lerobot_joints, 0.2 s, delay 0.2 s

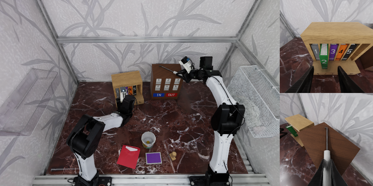R joints 0 126 123 -37 -42 -33, 579 -197 248, 58 66 -48, 77 -64 6, 16. L joints -29 105 57 22 -38 -17, 473 159 139, 92 19 -35, 20 -98 1, 57. Camera -119 59 889, 64 0 -77, -1 -100 0
{"right_j1.pos": 0.0, "right_j2.pos": 126.3, "right_j3.pos": 122.7, "right_j4.pos": -36.6, "right_j5.pos": -41.5, "right_j6.pos": -33.0, "right_grip.pos": 17, "left_j1.pos": -28.9, "left_j2.pos": 105.5, "left_j3.pos": 57.1, "left_j4.pos": 22.4, "left_j5.pos": -38.2, "left_j6.pos": -17.1, "left_grip.pos": 60}

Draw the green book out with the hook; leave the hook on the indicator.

{"right_j1.pos": 0.0, "right_j2.pos": 126.4, "right_j3.pos": 122.7, "right_j4.pos": -36.8, "right_j5.pos": -41.6, "right_j6.pos": -32.9, "right_grip.pos": 0, "left_j1.pos": -27.6, "left_j2.pos": 107.5, "left_j3.pos": 58.6, "left_j4.pos": 23.4, "left_j5.pos": -36.8, "left_j6.pos": -16.1, "left_grip.pos": 61}
